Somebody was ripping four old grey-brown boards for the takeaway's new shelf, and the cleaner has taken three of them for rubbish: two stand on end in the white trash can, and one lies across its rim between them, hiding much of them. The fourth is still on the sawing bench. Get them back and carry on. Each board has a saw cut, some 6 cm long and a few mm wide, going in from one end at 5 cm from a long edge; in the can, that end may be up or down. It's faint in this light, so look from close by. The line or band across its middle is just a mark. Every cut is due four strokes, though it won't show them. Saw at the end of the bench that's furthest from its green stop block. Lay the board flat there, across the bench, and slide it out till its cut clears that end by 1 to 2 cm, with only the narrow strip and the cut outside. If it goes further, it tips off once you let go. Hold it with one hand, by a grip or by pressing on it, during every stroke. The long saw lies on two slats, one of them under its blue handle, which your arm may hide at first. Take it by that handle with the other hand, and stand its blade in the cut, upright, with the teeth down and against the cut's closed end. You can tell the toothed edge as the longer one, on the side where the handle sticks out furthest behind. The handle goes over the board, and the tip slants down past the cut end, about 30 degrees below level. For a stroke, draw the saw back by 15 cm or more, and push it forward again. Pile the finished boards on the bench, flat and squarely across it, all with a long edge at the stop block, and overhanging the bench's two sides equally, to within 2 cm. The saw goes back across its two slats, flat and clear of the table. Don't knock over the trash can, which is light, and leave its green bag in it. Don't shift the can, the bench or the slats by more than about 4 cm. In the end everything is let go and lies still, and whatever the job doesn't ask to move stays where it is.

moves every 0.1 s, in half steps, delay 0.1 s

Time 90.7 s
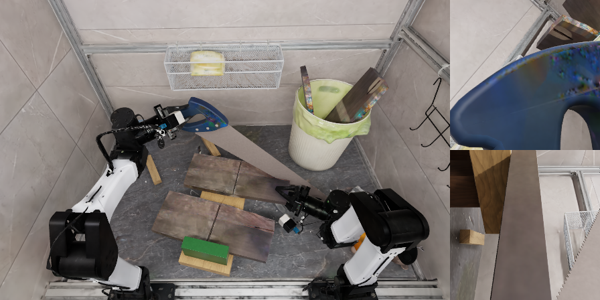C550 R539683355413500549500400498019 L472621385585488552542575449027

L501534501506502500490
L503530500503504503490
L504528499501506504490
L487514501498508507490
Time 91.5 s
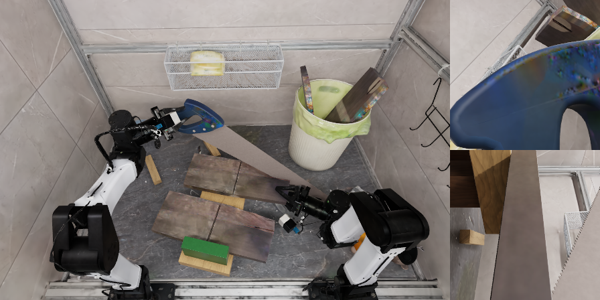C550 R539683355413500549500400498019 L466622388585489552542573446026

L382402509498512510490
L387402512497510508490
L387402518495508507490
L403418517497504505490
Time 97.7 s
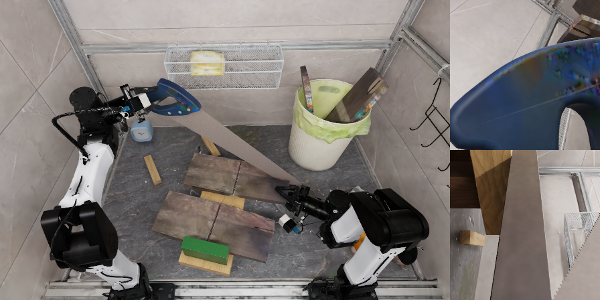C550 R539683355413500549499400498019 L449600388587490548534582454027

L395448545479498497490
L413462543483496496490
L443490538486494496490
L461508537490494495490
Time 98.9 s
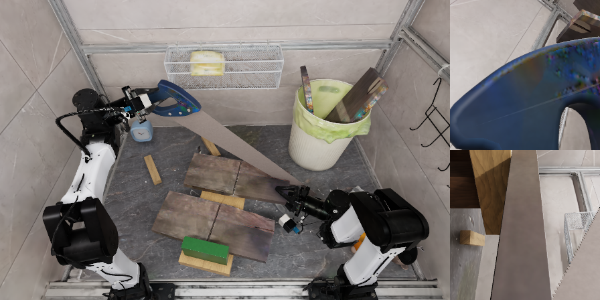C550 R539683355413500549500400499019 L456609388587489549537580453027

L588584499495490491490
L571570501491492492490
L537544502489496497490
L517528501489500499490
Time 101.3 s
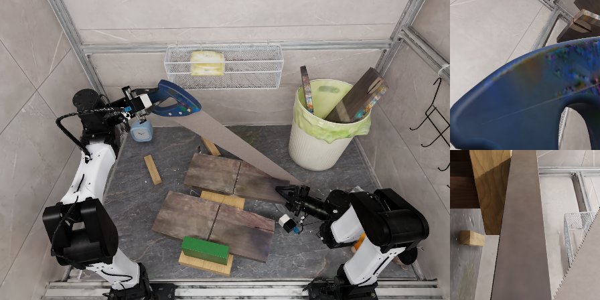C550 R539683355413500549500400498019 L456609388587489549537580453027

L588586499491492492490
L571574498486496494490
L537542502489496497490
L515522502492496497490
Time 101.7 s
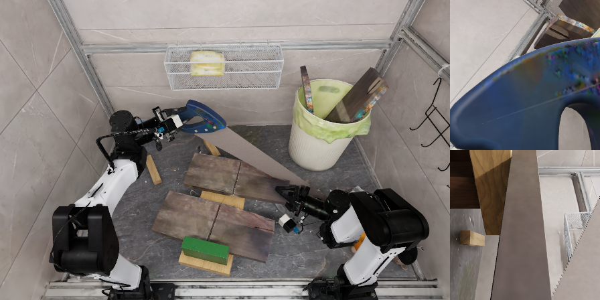C550 R539683355413500549500400498019 L471623385586487549540578451027

L501510504495496497490
L498508504496496498490
L500508506493496498490
L500508506493496498490
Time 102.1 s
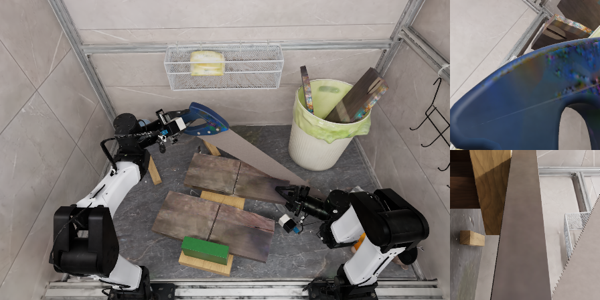C550 R539683355413500549500400498019 L473624384586487550540578451027

L500508506493498498490
L500508506493498498490
L498506504
L500504503
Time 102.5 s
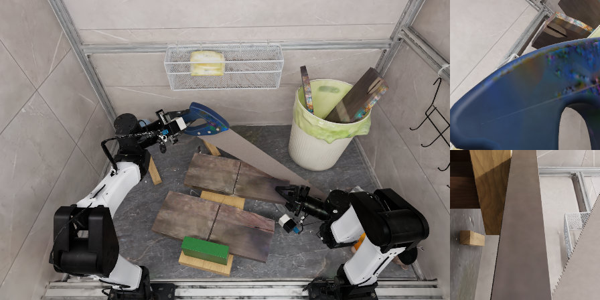C550 R539683355413500549499400498019 L473624385585488551541577450027

hold
hold
hold
hold
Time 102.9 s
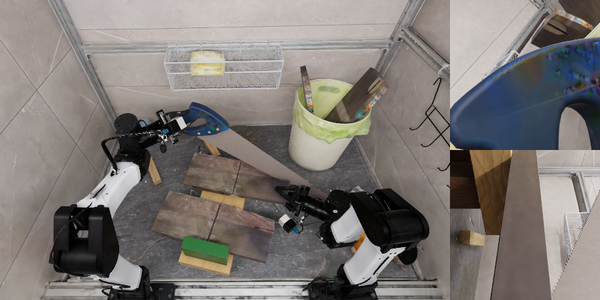C550 R539683355413500549499400498019 L472625385585488552541576449027

hold
L496478498498502491490
L493456498494502484490
L485418498494504473490
L476382497498504464490
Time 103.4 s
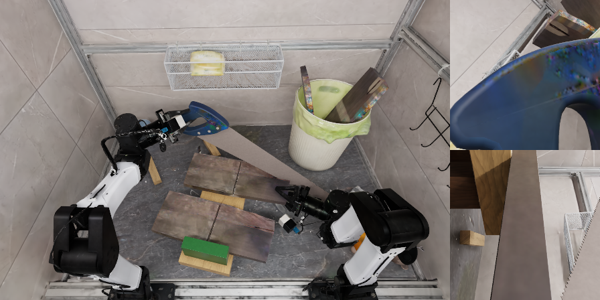C550 R539683355413500549499400498019 L472624386584487552544573447027

L468358488504506459490
L457356485505506455490
R500502500497500503490 L436396482504504451490
R500504500494500503490 L419430481499504445490
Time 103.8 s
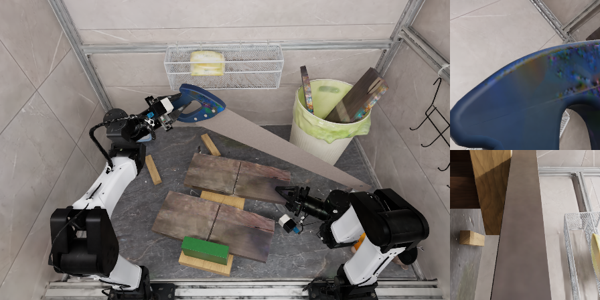C550 R539683355413500549499400498019 L469606383582472549554564446026

R500484500493500507490 L406466490490502444490
R501466501491500511490 L398496503479502444490
R500440500492500515490 L377500516472496450490
R499416501500498518490 L357492520468488456490
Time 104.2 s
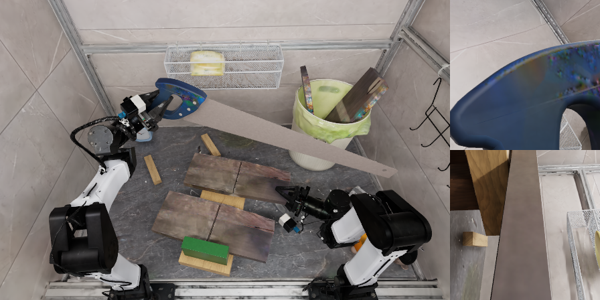C550 R539683354413501549502400506019 L455601378576456548565549442026

R491398492512492519490 L339474518472478472490
R484376485524484521490 L333468515474472486490
R464374463534468518490 L337460509483466502490
R445372442546450515490 L344454505488462511490
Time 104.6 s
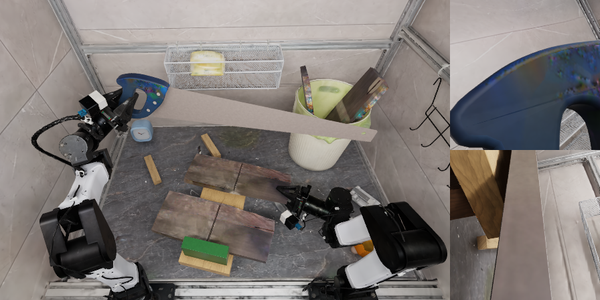C550 R539682354414505550506402520019 L433597378566456560575543449026

R429372424553436514490 L363474521492462515490
R421376412556428514490 L376496541492462515490
R430388418557434513490 L390532575489464512490
R443400430557444513490 L392562602485464508490
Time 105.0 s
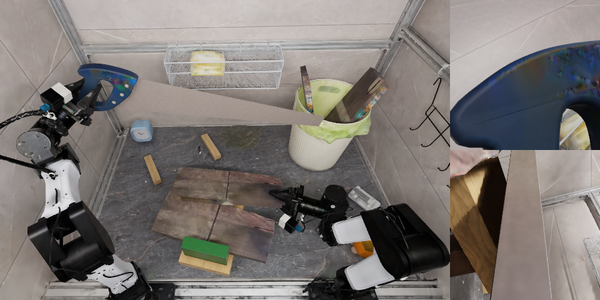C550 R531679346405502531505403524019 L416589375561462570575557466026

R464418457556462512490 L401598629477464499490
R481430482556478512490 L407620642472464496490
R487432485553484511490 L423638642464466489490
R488430484549484513490 L436644638460468485490
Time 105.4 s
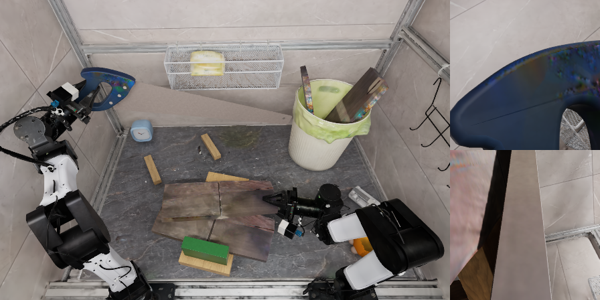C550 R526678341402501518503402522019 L406602389555472579575559469026

R488428484546484512490 L449654623454470482490
R488428484545484511490 L456662609450472480490
R488428484545484511490 L462676590443474478490
R488428484543484512490 L469688573438476475490
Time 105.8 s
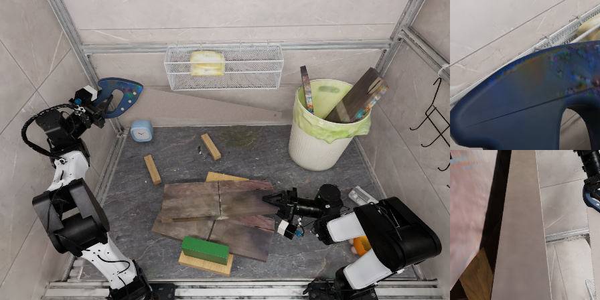C550 R526678342402501518503402520019 L402623406545486588582546466026

R490428482543486512490 L476700551431478471490
R494432487540490512490 L485708535427482469490
R500438497538498512490 L491710511423484465490
R504442510536506513490 L496706493423486462490
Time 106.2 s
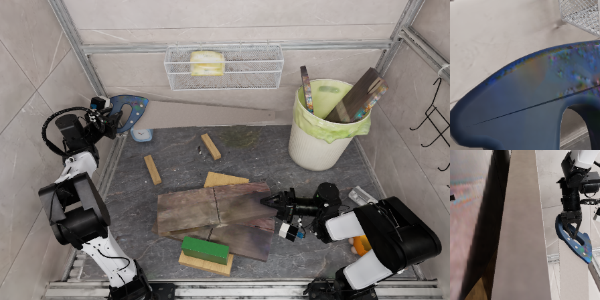C550 R524676338400499507502401517019 L399649413531511594592522467026

R505454514531510510490 L505698469422488457490
R505466514524510508490 L511688455423488453490
R505476512517510507490 L518672439425486446490
R504482510512508505490 L521660428428484444490
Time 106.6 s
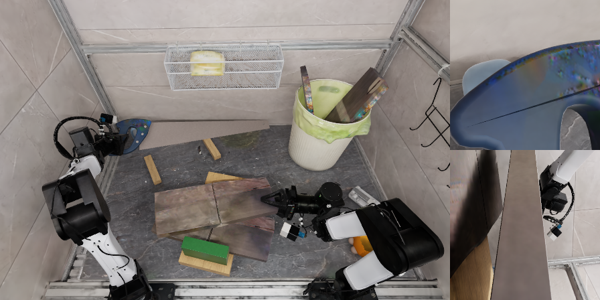C550 R524671338400495506505400506019 L396680407522547586598493479026

R504488510508508503490 L523636423435482445490
R502494509504506502490 L526616424444484446490
R503498506 L523580442463490455490
R501500504 L521552460478498463490
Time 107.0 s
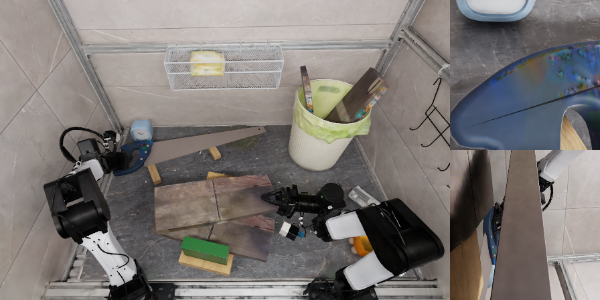C550 R524669338401493508507400502019 L397698396519568570596473500026

L522526483493504471490
L526512496501510475490
L530508500504512475490
L530506500506514476490
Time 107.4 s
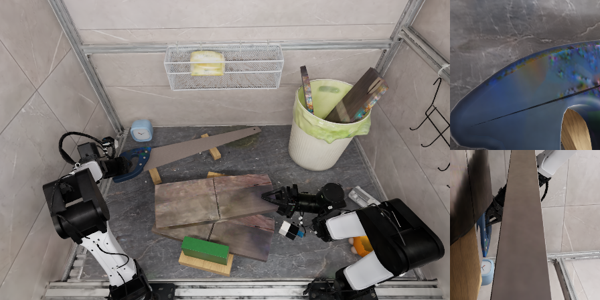C550 R524669339401493509507400502019 L396701393518571568595471506026

L530506500506514476490
L530506500506514476490
L531502502507514478490
L535492503508514479490
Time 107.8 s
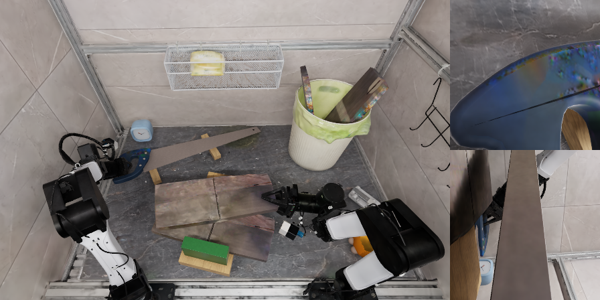C550 R524669339401493509507400501019 L395703393518572566595469507026

L538482506511516479490
L538480506511516482490
L534482508509514484490
L527484506508512488490
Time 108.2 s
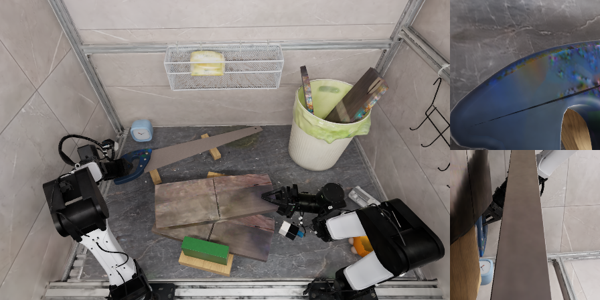C550 R524669339401493509507400501019 L397703393523571567594465505026

L520488504508508491490
L514490504505506493490
L510494502503504497490
L504496502
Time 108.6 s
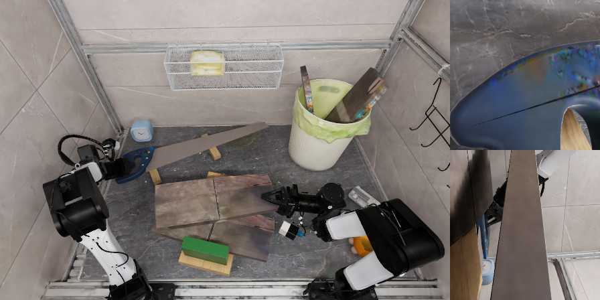C550 R524669339401493509507400502019 L400702393529568568592461500027

hold
hold
hold
R500520497502498493490 L495510510503498503490
R500540497504496486490 L491520516505496503490
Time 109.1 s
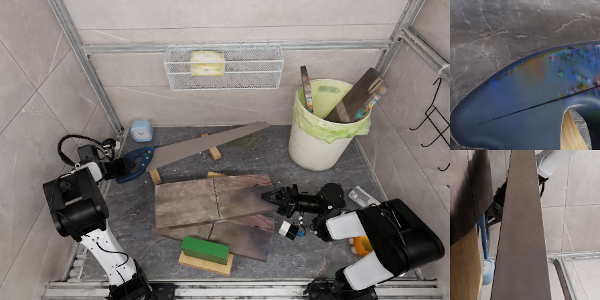C550 R524670339401494509507400501019 L400701393529567568592460500027

R500544497504496486490 L489536521505496503490
R499540496506494489490 L489552518
R499536493505494493490 L494554511499496501490
R499536493503494497490 L495546507
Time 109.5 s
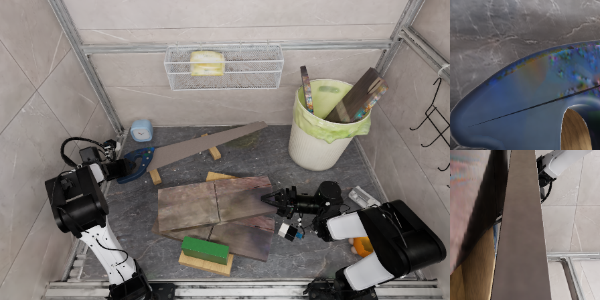C550 R524674340401499510501400499019 L398706396528566569592461500027

R499534493496494498490 L497536505
R499526490496494498490 L497530505501496501490
R501512486497494500490 L499532501499496501490
R499508484500494500490 L501534499
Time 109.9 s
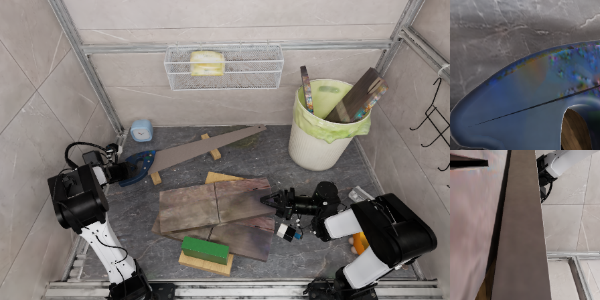C550 R524678340401500510500400500019 L398711396528566570592461500027

R499508484500494500490 L501526499
R499510484500494500490 L500518500
R499508484500492500490 L499512501
R499508487500494500490 L499510501
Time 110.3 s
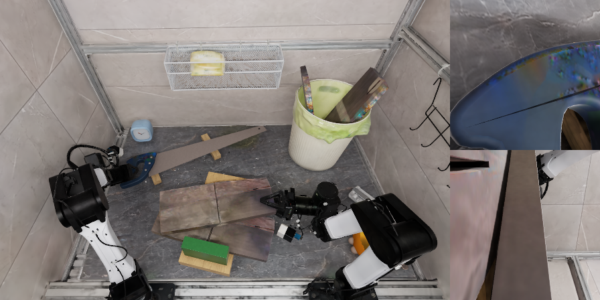C550 R524678340401500510500400500019 L399714396528566569592460501027

R499506490497494500490 L499510501
R499506490 L500512500
R498504491 L499510499
R499504493 L496508498
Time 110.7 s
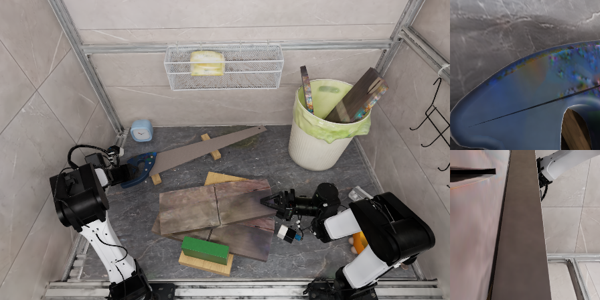C550 R524678339400500509500400499019 L399714396528566570592460501027

R500504497 L493504498
L493502498
L494502500
L497500500
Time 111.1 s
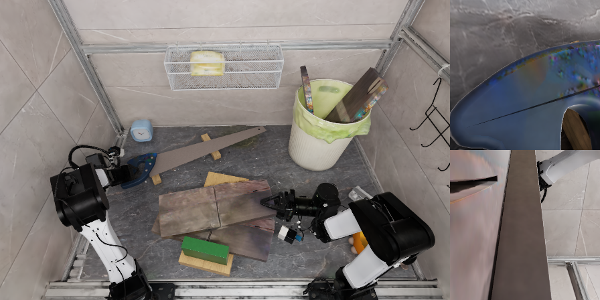C550 R524678339400500508500400499019 L399715396528567569592461502027

hold
hold
hold
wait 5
R500504500500500500537 L500498500499500499519
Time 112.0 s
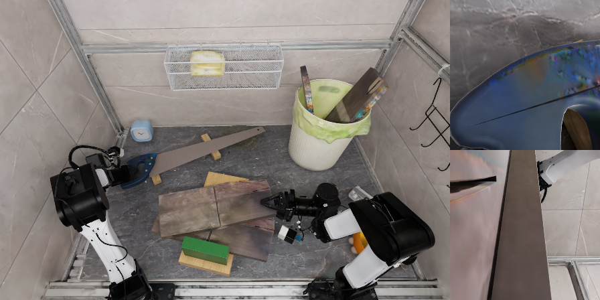C550 R524678339400500508500400500019 L399715396527567569592461502027

R500506500500500500537 L500498500499500499519
R500508500500500500528 L500498500500502500517
R500512503 L493508495494500505500
R504514499 L491512492494500508500
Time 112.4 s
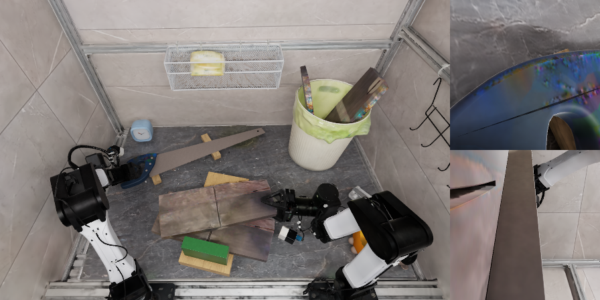C550 R524678338400499506501400498054 L400714397530564571590457500044

R510512496496500498500 L491512492493500507500
R542512492495506497500 L491510481491500505500
R573514489490512498500 L491504475491500505500
R586516501479522497530 L489490461493500504500
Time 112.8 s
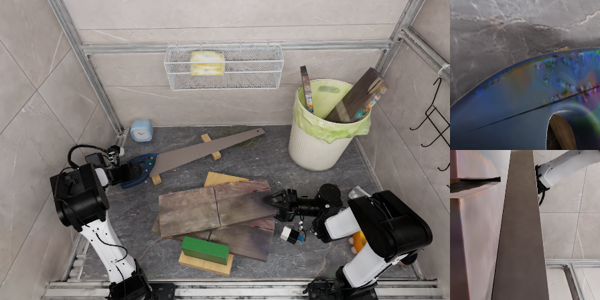C550 R528679339400499508501400498054 L400714396530565569591458500044

R583516512469526498530 L486472451494500503500
R562518560439536501517 L482458441
R548528599409546503500 L485460435494500500500
R535530629383554508500 L492452434492502497500
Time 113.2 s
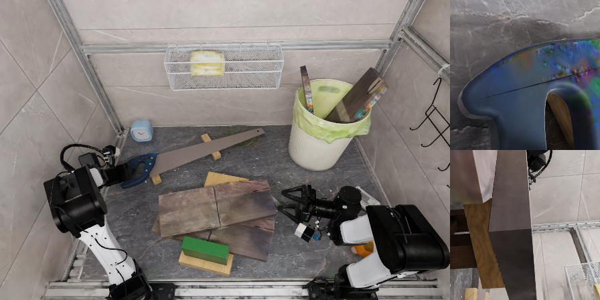C550 R541678345403501525503401516084 L396707390527567569592461501044

R534530646368564508500 L497442433492504494500
R528532636361566509500 L497442446496502496500
R520538619355566509500 L495442464500502497500
R506542588355564509500 L497462484
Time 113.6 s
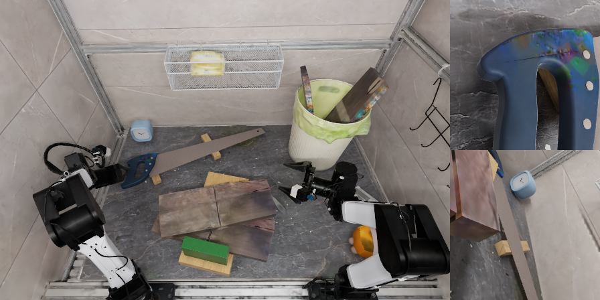C550 R544676367411513544516420557084 L394699384527568568592460503044

R496546565354562507500 L499478493501502499500
R486550542352564506500 L502492493
R483552526353566503500 L502496493
R474546501356568500500 L502494493
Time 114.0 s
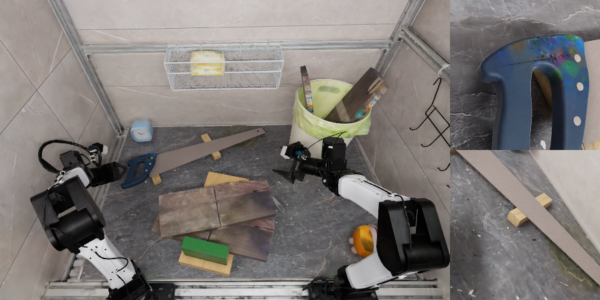C550 R541673381422537550540467586084 L393696383527568568592461502044

R468540485358570498500 L502494493
R461530465361574495500 L502494493
R456524454364576492500 L500494494
R450518441367580490500 L502496496
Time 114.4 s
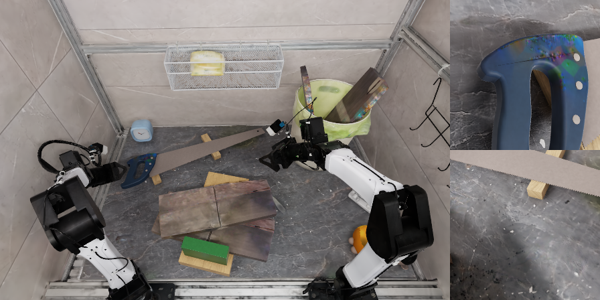C550 R529670383434565538566526570084 L393696383528567569592460502044

R444514432370584487500
R435514424375586486500
R428512419379586485500 L501504499
R425518425390578485500 L501504499
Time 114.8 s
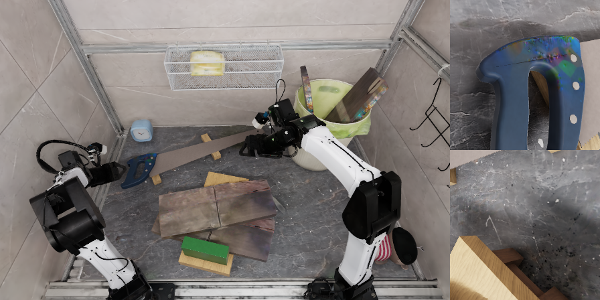C550 R515666378443579521581552527084 L393695383528567569592460501044

R423520429402572486500 L501504499
R445524447430550488500 L501504499
R461522462455530489500
R489518472474514489500 L501504499
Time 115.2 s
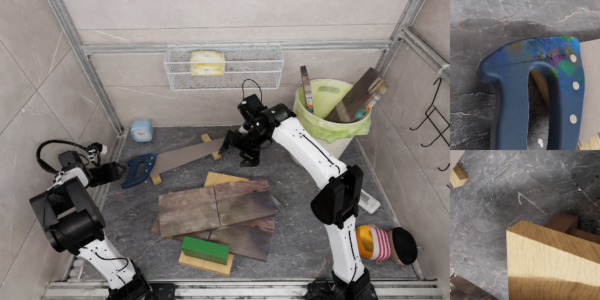C550 R499665372446584505582553482085 L393695383528567569592460501044

R502514482484506491500 L501504499
R509516484489502491500
R509516484492498491500
R508516485493498493500
